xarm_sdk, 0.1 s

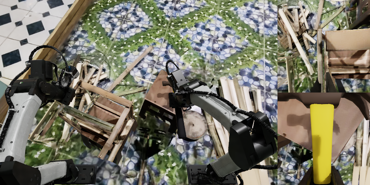R 317 -177 340, 22 -4 -97, 3 -100 5, 30. L 310 299 452, 36 -18 -91, -45 -90 0, 7. Camera -13 3 1115, 45 1 -89, 0 -100 -1
right.set_servo_cartesian([317.1, -177.4, 340.1, 177.1, -12.9, 2.2])
right.set_gripper_position(270)
left.set_servo_cartesian([309.8, 299.3, 452.1, 179.8, -24.1, -26.4])
left.set_gripper_position(63)

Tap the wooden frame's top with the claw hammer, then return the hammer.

right.set_servo_cartesian([316.1, -169.0, 406.7, 179.0, -15.3, 14.4])
right.set_gripper_position(0)
left.set_servo_cartesian([309.7, 299.4, 452.0, 179.8, -24.1, -26.4])
left.set_gripper_position(0)
